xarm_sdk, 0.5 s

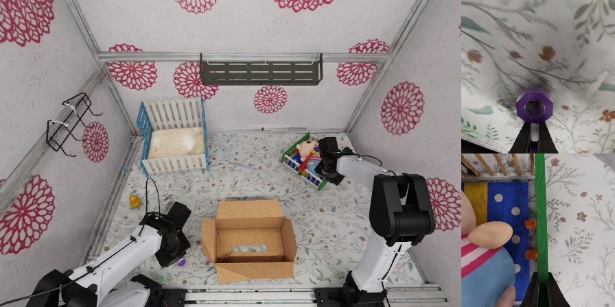R 432 -361 60, 35 -41 -84, -74 -67 2, 9. L 134 245 22, -1 0 -100, 60 -80 -1, 9. Camera -57 52 803, 64 1 -77, -1 -100 -1
right.set_servo_cartesian([431.8, -361.5, 59.8, 178.6, -32.5, -47.2])
right.set_gripper_position(86)
left.set_servo_cartesian([133.6, 244.8, 22.4, -179.5, 0.5, 37.2])
left.set_gripper_position(82)

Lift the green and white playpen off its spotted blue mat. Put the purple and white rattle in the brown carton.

right.set_servo_cartesian([429.8, -360.5, 128.6, 178.4, -31.9, -46.9])
right.set_gripper_position(0)
left.set_servo_cartesian([133.9, 244.5, 87.4, -179.8, 0.4, 37.0])
left.set_gripper_position(0)
